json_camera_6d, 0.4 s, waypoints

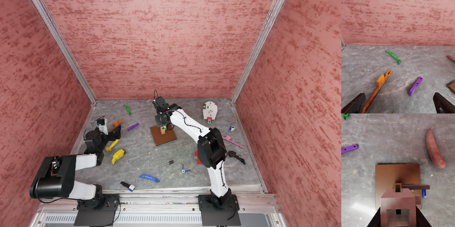R -48 50 901, -18 22 96, 93 -27 23, 32. L -358 82 900, 13 -59 80, 99 3 -14, 90. Camera 889, 0 -64 -77
{"right": {"position": [-0.048, 0.050, 0.901], "rotation": [-0.310, -0.938, 0.154, 0.934, -0.270, 0.231], "gripper": 0.032}, "left": {"position": [-0.358, 0.082, 0.900], "rotation": [-0.057, -0.810, -0.583, 0.989, 0.033, -0.142], "gripper": 0.090}}

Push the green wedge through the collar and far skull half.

{"right": {"position": [-0.046, 0.036, 0.905], "rotation": [-0.265, -0.961, 0.082, 0.945, -0.241, 0.222], "gripper": 0.054}, "left": {"position": [-0.358, 0.081, 0.900], "rotation": [-0.057, -0.810, -0.584, 0.989, 0.033, -0.142], "gripper": 0.090}}
